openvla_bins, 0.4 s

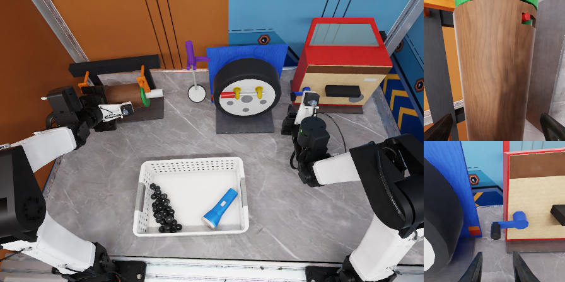R 264 -102 755, 9 -75 65, 100 8 -4, 36. L -334 -126 787, 13 -48 87, 9 88 47, 98. Camera 720, -6 -50 -86

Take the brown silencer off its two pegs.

128 129 128 127 128 129 92 130 119 143 129 129 128 255
